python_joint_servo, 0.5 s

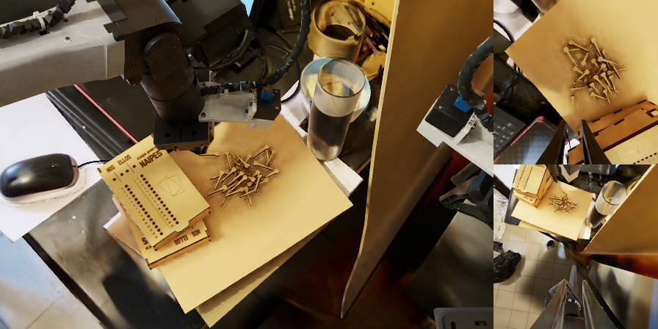R joints 46 46 61 -76 -4 -8, 114 -264 220, 29 40 -87, 82 -58 0, 24. L joints -57 126 112 -69 5 33, 241 9 93, 0 -16 -99, -100 -1 0, 21. Camera -106 -52 748, 43 0 -90, 0 -100 0
right.servo_j([0.798, 0.801, 1.064, -1.318, -0.075, -0.133])
right.gripper.move(0.024)
left.servo_j([-0.987, 2.202, 1.962, -1.200, 0.089, 0.570])
left.gripper.move(0.021)

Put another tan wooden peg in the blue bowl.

left.servo_j([-0.991, 2.241, 1.887, -1.095, 0.090, 0.563])
left.gripper.move(0.023)
